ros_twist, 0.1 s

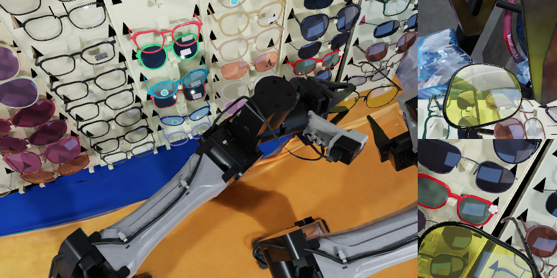R 171 -391 345, 94 -8 -34, 8 -89 44, 77. L 214 -318 342, 6 -99 -11, -42 7 -90, 45. Camera 47 -21 801, 34 -10 -94, -28 -96 0

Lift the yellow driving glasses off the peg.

right_twist: {linear: {x: 0.015, y: -0.036, z: -0.018}, angular: {x: -0.07, y: -0.09, z: 0.03}}
right_gripper: {position: 0.078}
left_twist: {linear: {x: 0.010, y: 0.137, z: 0.037}, angular: {x: -0.01, y: -0.04, z: 0.00}}
left_gripper: {position: 0.039}
